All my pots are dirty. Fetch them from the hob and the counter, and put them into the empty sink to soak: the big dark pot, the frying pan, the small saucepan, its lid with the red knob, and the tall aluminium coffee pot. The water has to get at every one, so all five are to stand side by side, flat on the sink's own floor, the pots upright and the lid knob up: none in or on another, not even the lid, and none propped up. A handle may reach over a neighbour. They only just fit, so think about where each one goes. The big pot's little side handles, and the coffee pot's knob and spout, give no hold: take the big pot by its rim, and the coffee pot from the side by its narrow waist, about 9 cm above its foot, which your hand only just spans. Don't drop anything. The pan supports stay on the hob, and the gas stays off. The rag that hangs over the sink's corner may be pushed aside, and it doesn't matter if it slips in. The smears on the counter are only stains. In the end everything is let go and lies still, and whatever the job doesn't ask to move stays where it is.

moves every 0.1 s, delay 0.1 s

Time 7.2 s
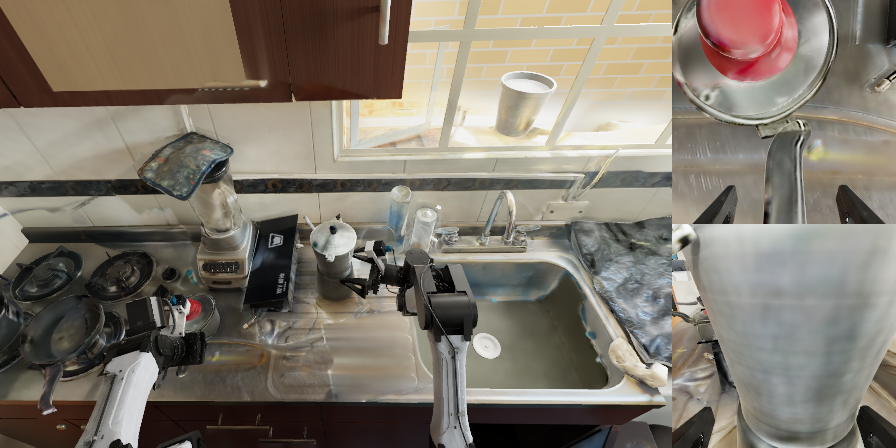C545 R496688394402498522522501598095 L405695341496589546600501508066

R502501507499505500500
R502501506499504500500
R501500504500503500500
hold
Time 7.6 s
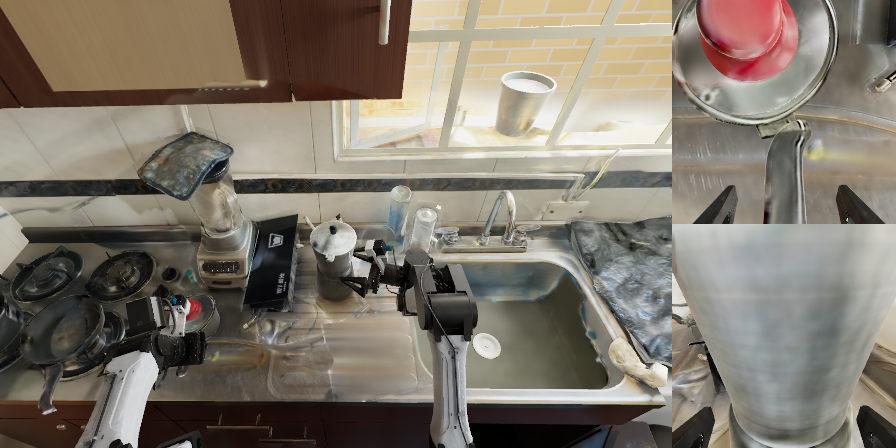C545 R496688396403498525525502597095 L405695341496589546600501508066

hold
hold
hold
hold
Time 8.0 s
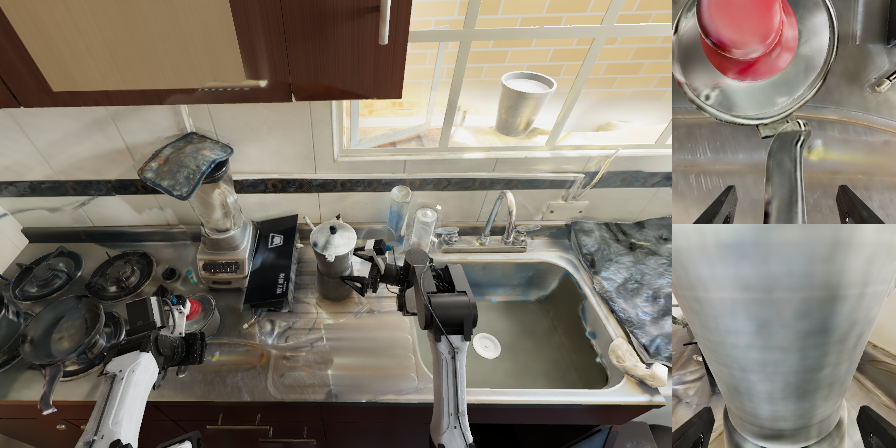C545 R496688396404498526526502596095 L405695341496589545600501508066

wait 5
R494500500
R487499502
R483499503
R482499506
R489499507
R493498506
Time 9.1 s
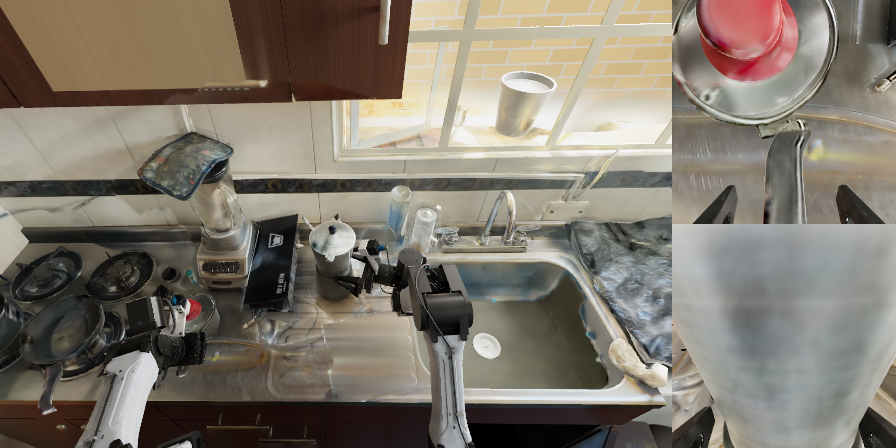C545 R492688397403498526526502597095 L405695341496589545600501508066

R496500504
R497500503
R498500503
R498500503
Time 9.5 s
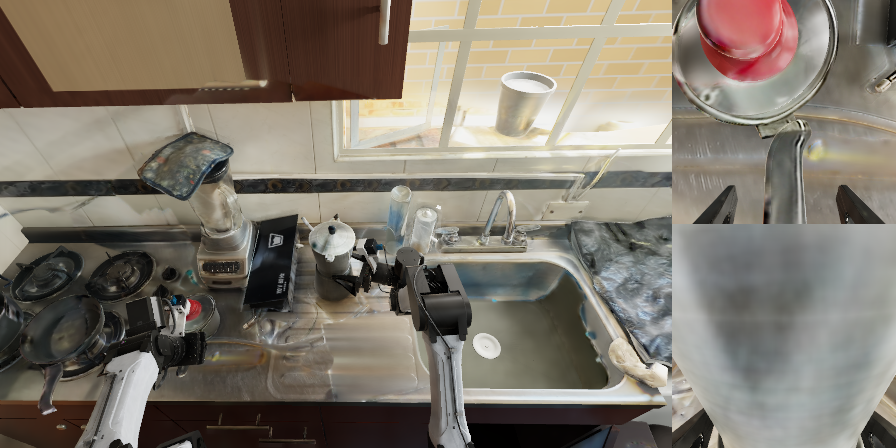C545 R491688397404498526526502596095 L405695341496589546600501508066

R499500503500500500460 L500500500500500500460
R500502502499500500460 L500500500500500500460
R500503501499500500460 L500500500500500500460
R500503501499500500460 L500500500500500500471
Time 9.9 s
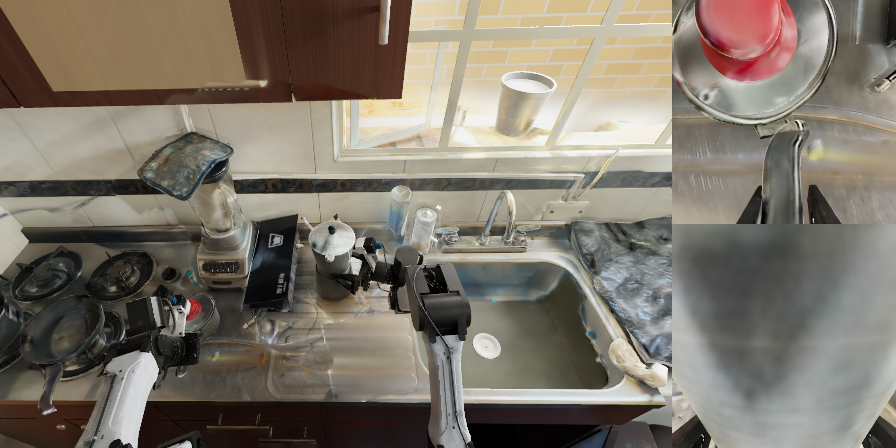C545 R490687397403498526526501597093 L405695341496589546600501508029

R501503501499500500460 L500500500500500500472
R501503500 L500500500500500500472
R501494500 L500491500
R501485500 L500482500
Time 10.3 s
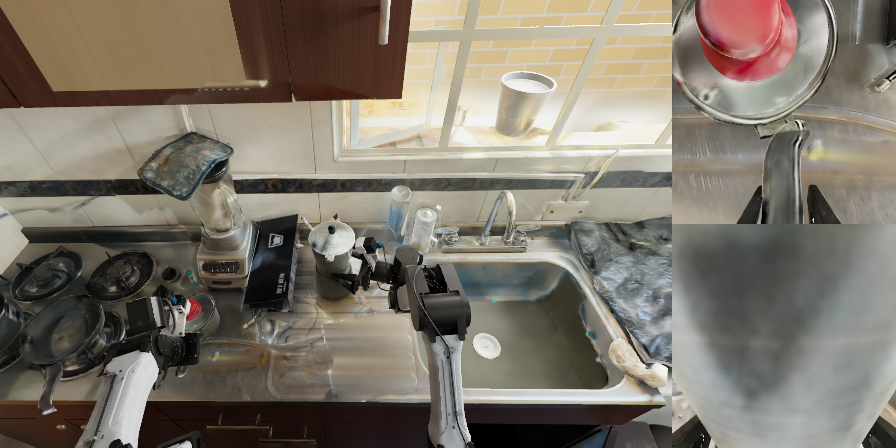C545 R490687398403498525525501597093 L405695341496589545600501508029

R501472500 L500469500
R501459500 L499458503
R501460500 L498463507504500501490
R501462499 L496473509506500502490
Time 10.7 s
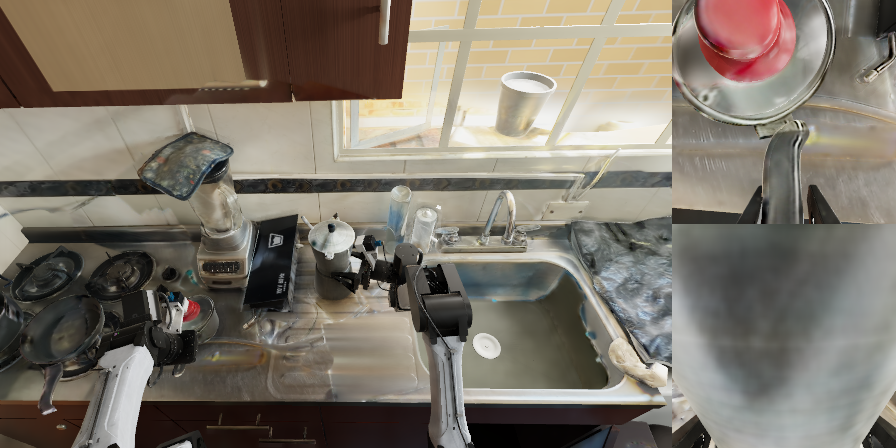C545 R490686398403500526526507596093 L406687339497591541600499508029

R501463498506500501490 L497486507505500502490
R500464498507500501490 L498490506505500502490
R500464498508500501490 L497489509506500502490
R500464497508500502490 L496488511507500502490
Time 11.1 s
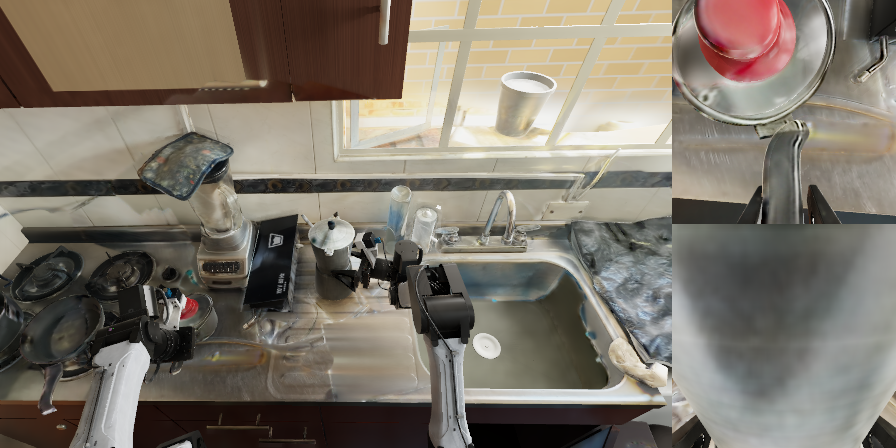C545 R491686398404502527527510596093 L407686338498592539600499508029

R500465497509499502490 L496488511507500503490
R500467498511499502490 L496488511507500503490
R500468498512499501490 L496489511507500502490
R500473499512499501490 L497491508505500502490
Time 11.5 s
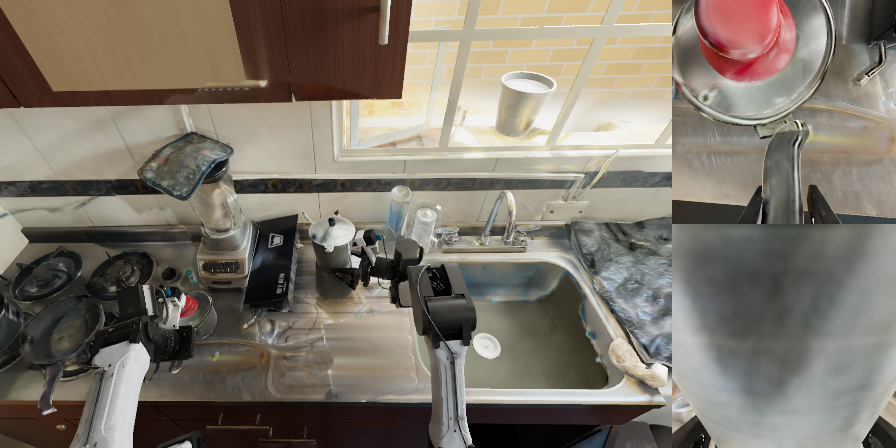C545 R491682398404501527527511596093 L406685340497590543600500508029

R500481499510499500490 L498495505503500501490
R500491499507499500490 L499499502
R500499500503500500490
R500501502
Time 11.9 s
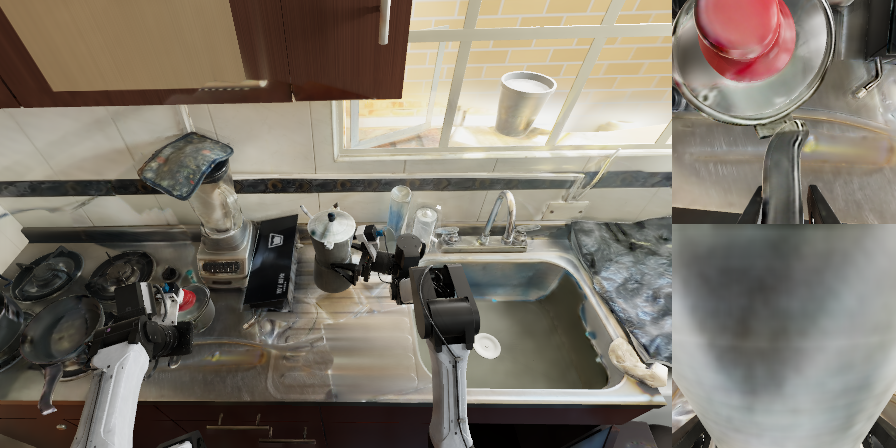C545 R490677397403498526526504597093 L405683341496589545600501508029

R501502502
R501503502
R501504502
R501504502
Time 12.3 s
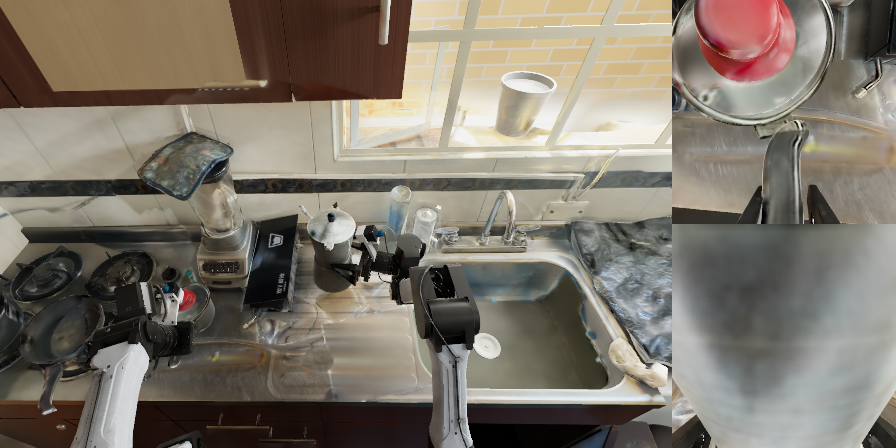C545 R490676397403498526526502597093 L405683341496589545600501508029

R501504502
R500503502
R500504502
R500504502
R503494501 L502492499
R505486500 L504482499
R514476496499505500490 L512463498
R522466491499507500490 L520450496499502500490
R541461483500513499490 L533444494498504499490
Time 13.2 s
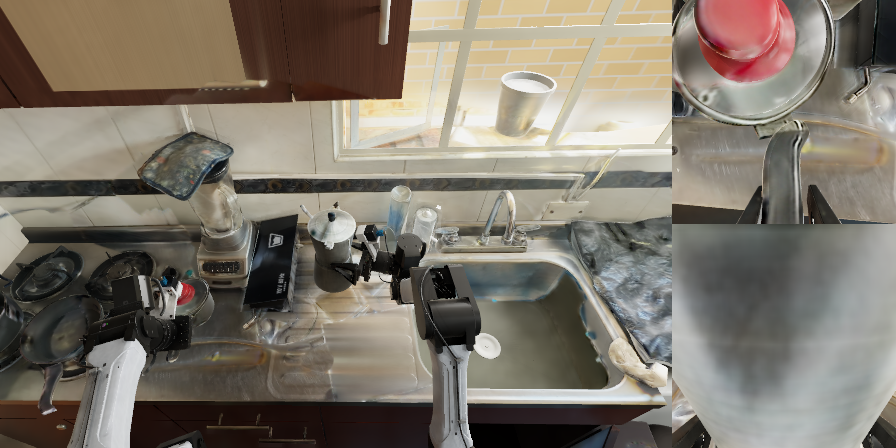C545 R492674396404499528528504596093 L408673344496587549600501505029

R555463478501516499490 L541446490496504499490
R567475473500520499490 L552462490493505499490
R572485471499521499490 L558477492491505500490
R572494469497522500490 L561494494490505501490
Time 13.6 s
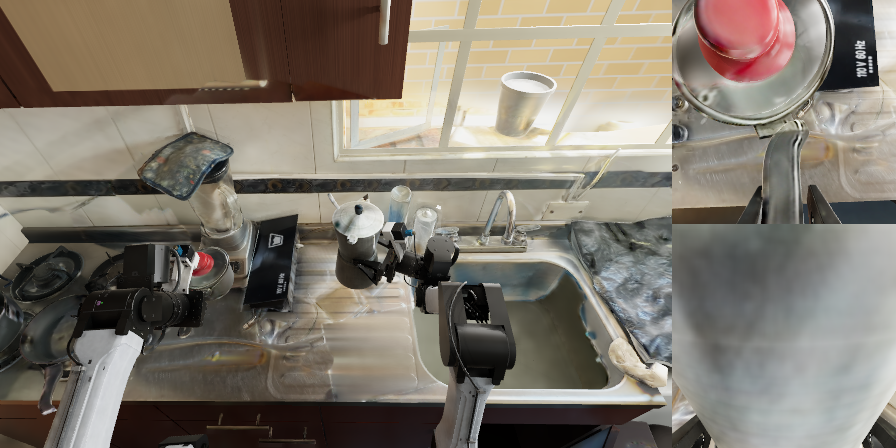C545 R513663388412498547547501588093 L427654346505585552600500490029

R571496468497521500490 L561501498491504502490
R570496469497521500490 L559505501494503503490
R570496469498520500490 L559506505497502504490
R570497470498520500490 L560509508499502504490
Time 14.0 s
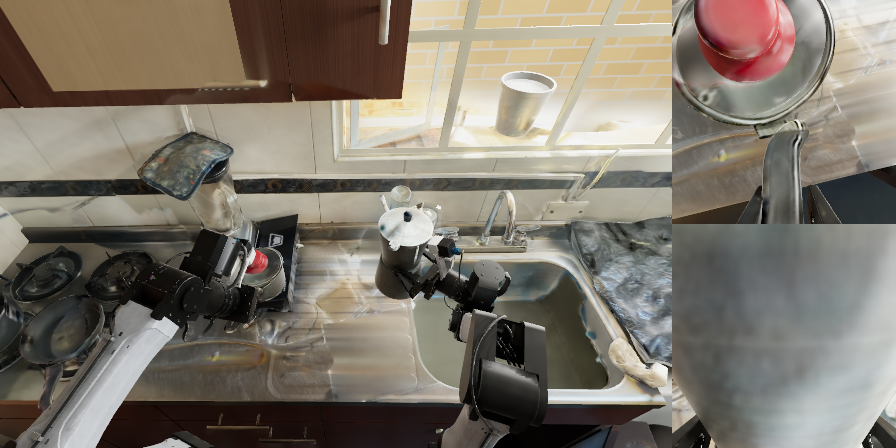C545 R538660379428499570570500572093 L453654344514589543596497474029

R570500471497519500490 L561511511501502504490
R570501474496519501490 L561518514503501504490
R569502477495519502490 L560523514504501503490
R570504482495520503490 L552530514505500503490
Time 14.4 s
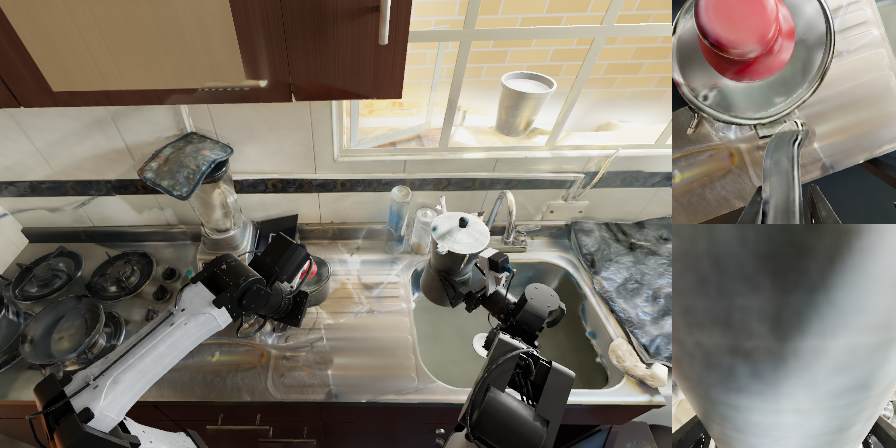C545 R565658371451499587587498549093 L477661345518591538593498463029

R570504486496520503490 L546534513506499503490
R573500494497521503490 L529536513506497503490
R578497501498523502490 L514540512506496504490
R583505509497525503490 L499538510504495505490
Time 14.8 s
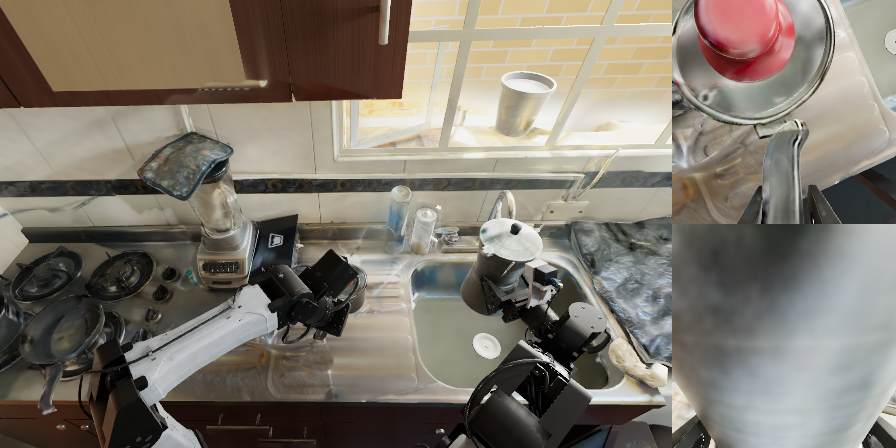C545 R588656366473500596596499527093 L493671345522590538591496458029

R585514513497527504490 L492533510504495506490
R581530519496528504490 L491520509505495505490
R577539523497529504490 L491512509505495505490
R569548527498528502490 L490508508505495505490
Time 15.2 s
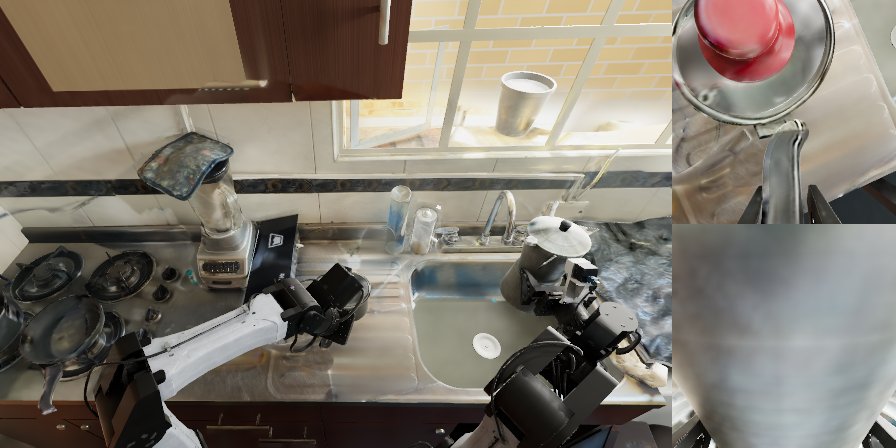C545 R614664371502505600600504498093 L493677346522590539591496459029

R563549530500527498490 L488507507504495506490
R551548535502524495490 L486509506503496507490
R543544537504521493490 L485510504502496507490
R537540538506519491490 L487509503502496507490
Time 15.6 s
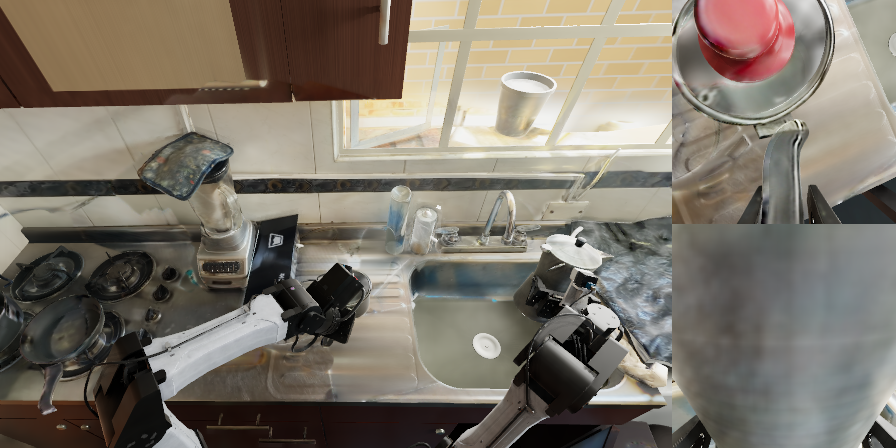C545 R630690380527516595595509471093 L493678347521589541592497460029

R535537537508518490490 L490505503502497505490
R533532534509518489490 L493502503502498504490
R531527532510517490490 L495502501
R527517527510515490490 L497502499
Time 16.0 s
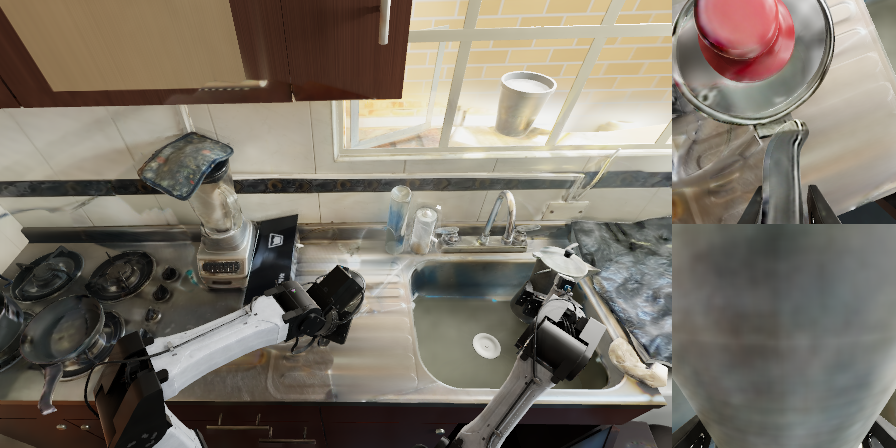C545 R639713391544520588589505455093 L491679348516588544593501462029

R524508524511513490490 L499502498
R520496519511510490490 L499502498
R516488516512507491490 L499502499
R510479511512504491490
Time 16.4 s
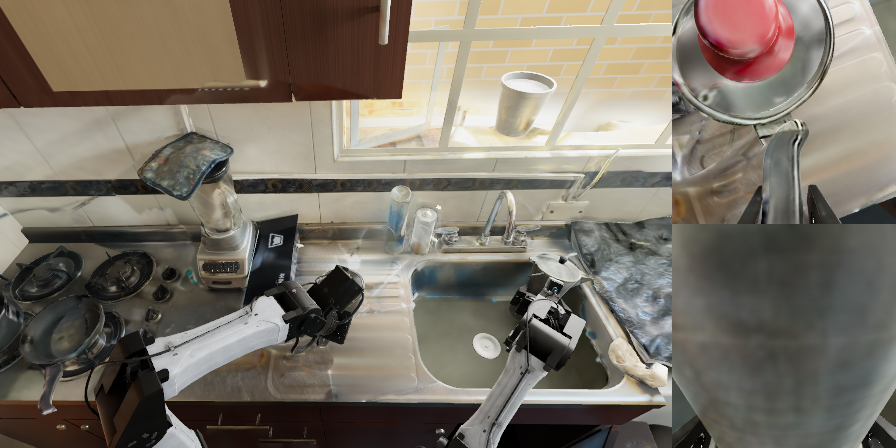C545 R644725396553520582584502445093 L491679348516589544593502463029

R506474508512502492490
R503472506511500492490
R502472507511499492490
R501472507511499492490
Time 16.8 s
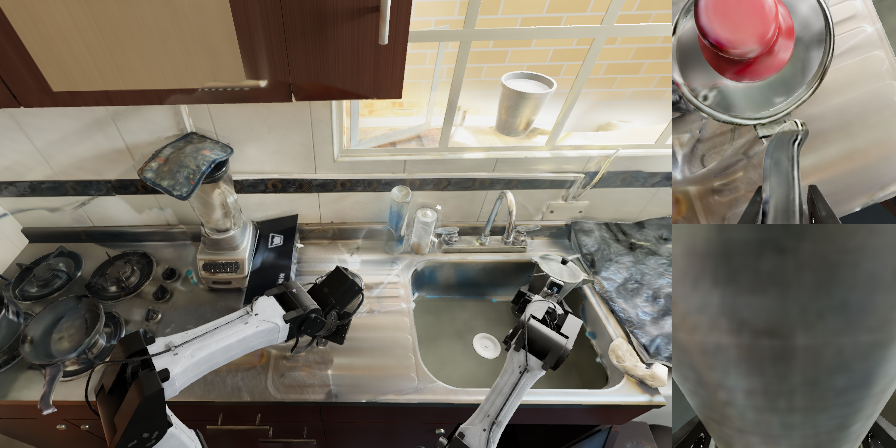C545 R646726396556520581582501443093 L490679348515589543593502463029

R501472507511498492490
R500473507511498493490
R499476506509499494490
R499481504507499495490
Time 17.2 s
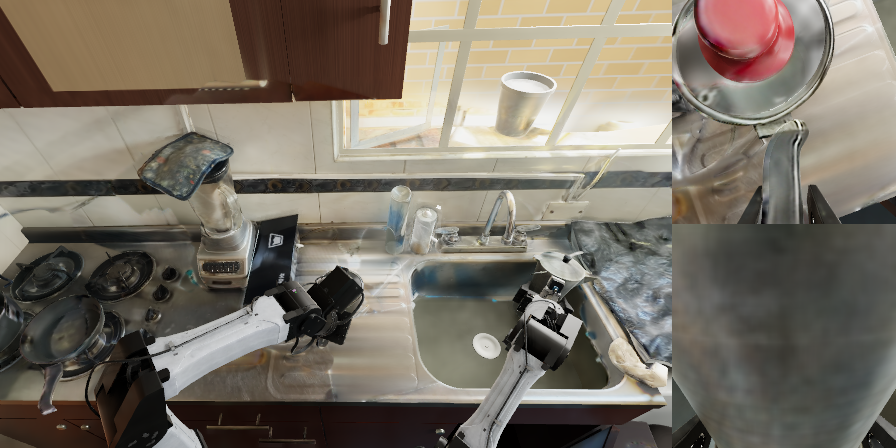C545 R647722397557514581582502443093 L490679348515589543593502463029

R499486502505499496490
R500491501503499497490
R500496500
hold
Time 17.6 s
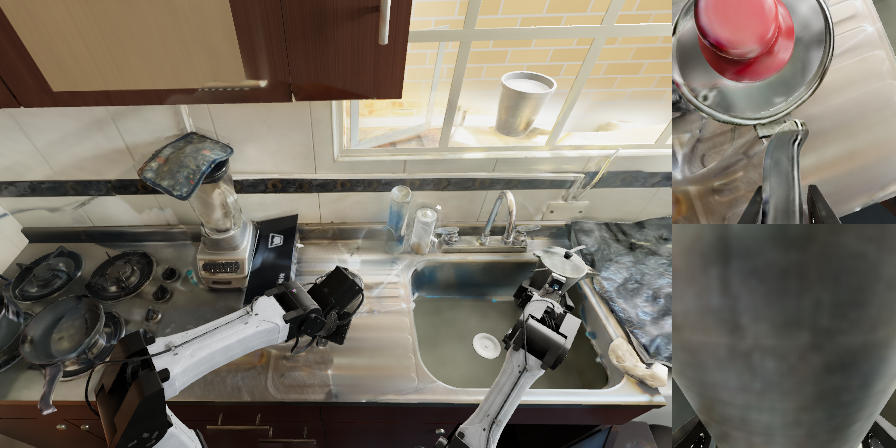C545 R646719398556508582582501443093 L490679348515589543593502463029

hold
hold
hold
hold
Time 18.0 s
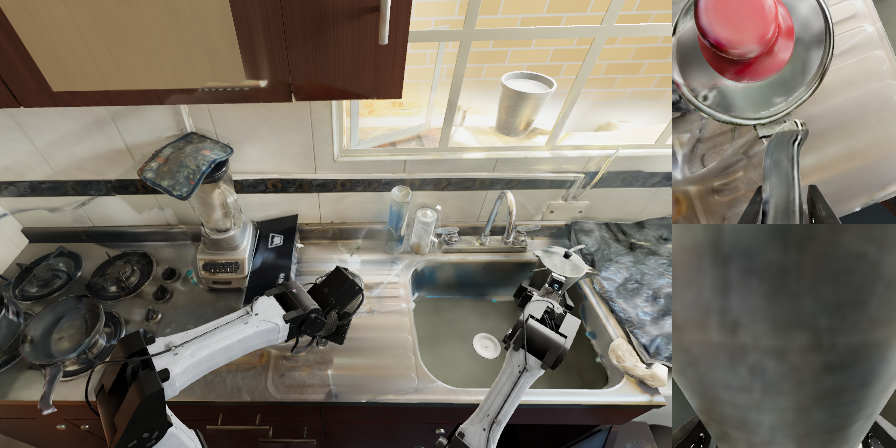C545 R646719398556508583583502444093 L490679348515589543593502463029

hold
R500509499 L502509500499500499490
R499518498501499500490 L503519500
R498527497 L503527501
R496530496501498500490 L504528502
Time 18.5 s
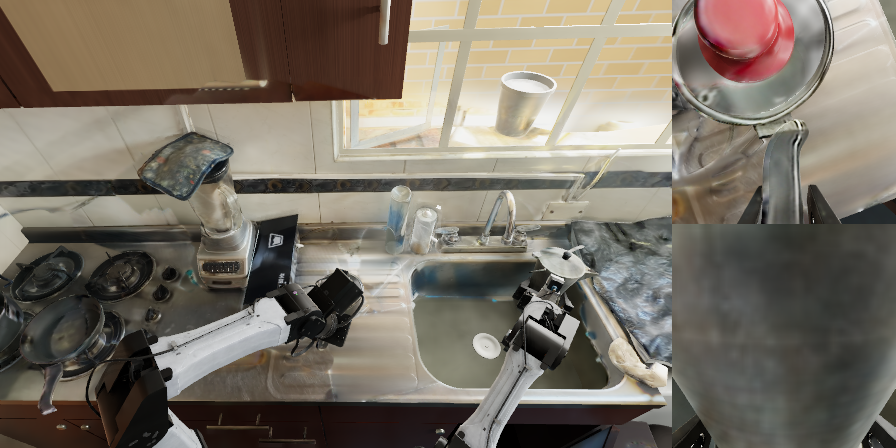C545 R645722399555506583583501445093 L490684347514590541593503462029

R496522497 L506517504501501496490
R498513497502499499490 L508510506503500495490
R500503498504500497490 L508507507503500495490
R502498498505500497490 L507505507503500496490
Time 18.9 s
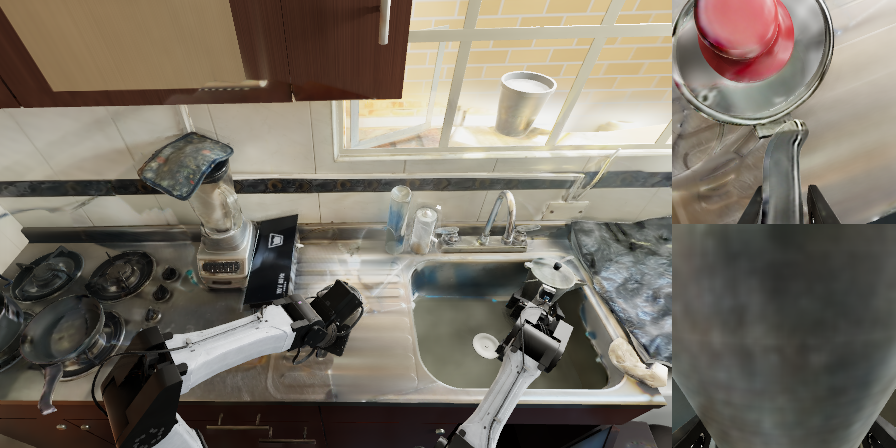C545 R644731398554507584584502446093 L490691346514590540592502462029

R500501497504500497490 L505507506502500497490
R500503496504500498490 L504507505502500497490
R500503495504500498490 L503508504502500497490
R500502495504501498490 L503506504
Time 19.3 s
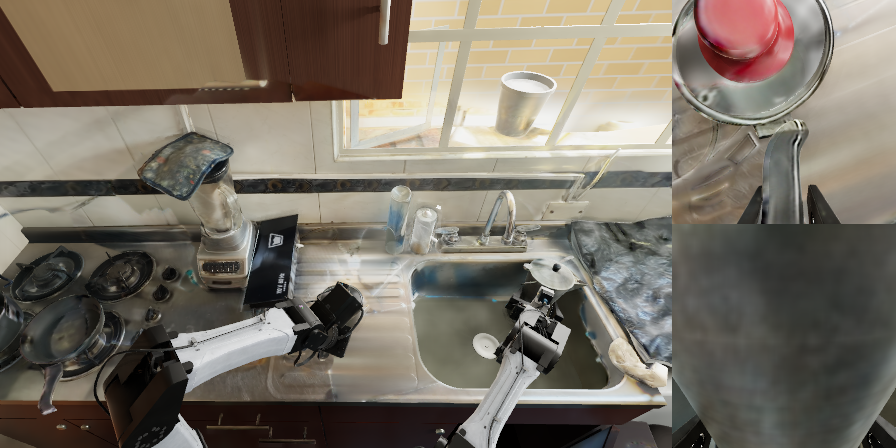C545 R644732398553503584585501447093 L490693347516590542592501462029

R499504494504501498490 L502504503
R498506494504501498490 L500503502
R498506493504501498490 L500502502
R498505493503501499490 L500503501
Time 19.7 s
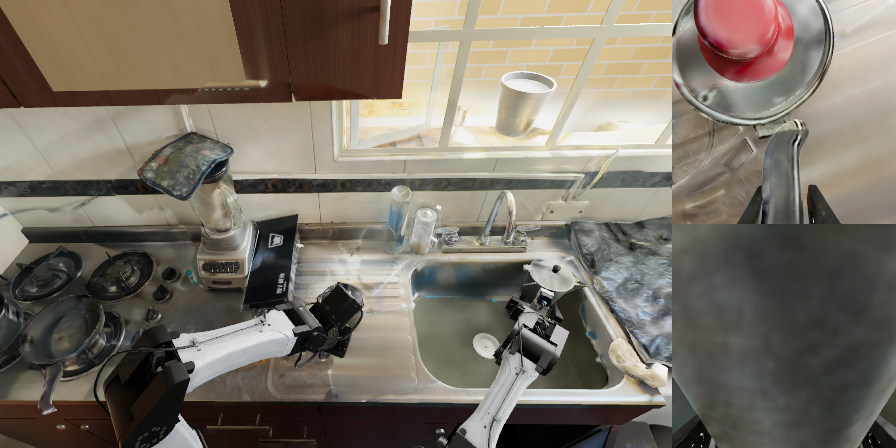C545 R644732398553500585585501447093 L491694347517589542593501462029

R498504493 L500502501
R498504493 L500502501
R498504494 L499502501
R498504494501501500514 L499502501499500500523
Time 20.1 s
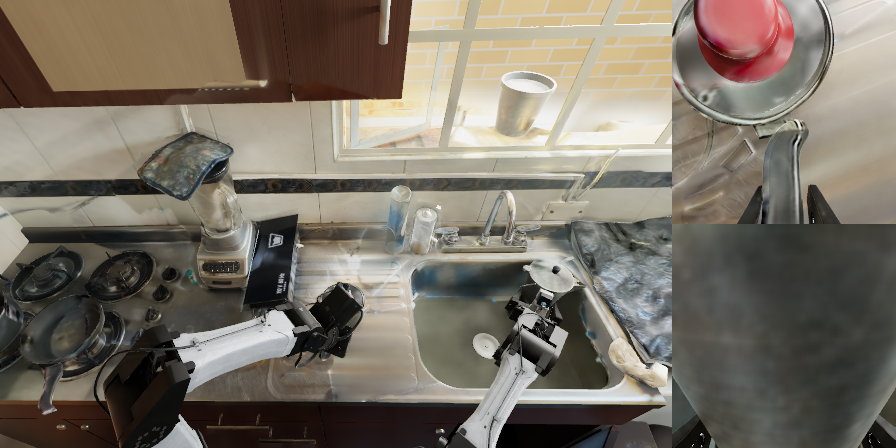C545 R644732398553499585585501447093 L491694348517589543593500462029

R498504494 L499502500499500501523
R498503494 L499501499499500501520
R498506495 L497504496498500503500
R498507496 L496504495497500503500
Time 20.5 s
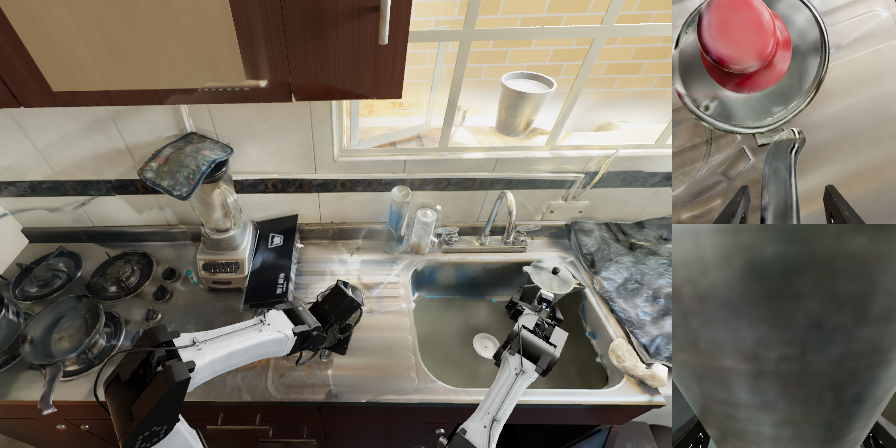C545 R644731397553497585585501447095 L492693349519588544593499462050

R498507496 L496504495497500503500
R498508496 L496504495498500503500
R499509497 L498502496
R499510498498500502500 L499500498
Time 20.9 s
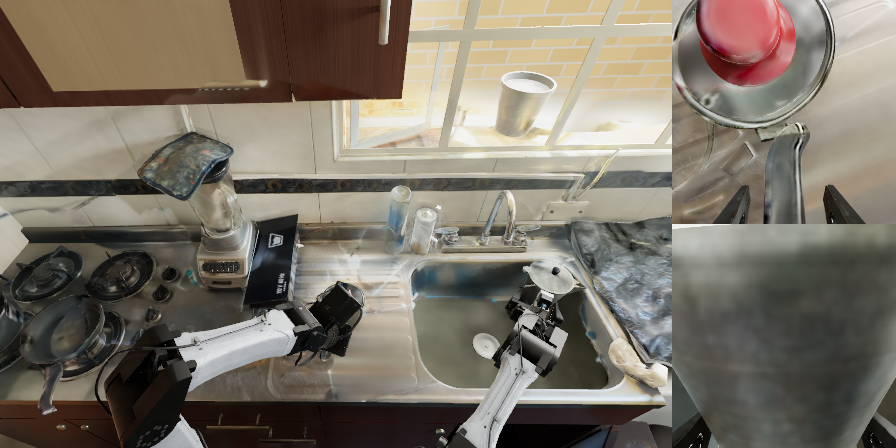C545 R643730396553494584585501447095 L491694348517589543593501463050

R500511499497500502500
R500511499497500502500
R500512500496500503500
R500513500496500503500
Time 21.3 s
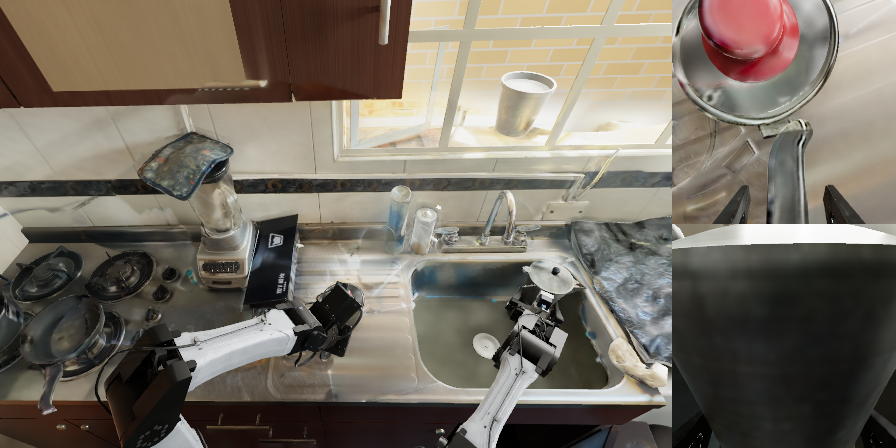C545 R643730396553493584585501447095 L491694348516589543593501463050

R500513500496500503500
R500513500496500503500
R500513501496500504500
R501514501496500504500
